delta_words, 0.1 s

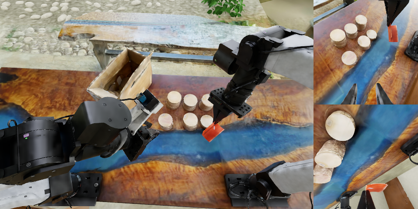R 190 440 169, -20 91 -35, 58 -18 -79, 1. L -12 389 122, 64 68 35, 60 -17 -78, 30. Camera 580, 1 89 46, 100 -1 0

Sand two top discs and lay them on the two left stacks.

R left 20 up 7 near 7 cw 7 tipleft 1 close 1 L right 38 up 3 tipaway 3 cw 6 tipright 5 close 1
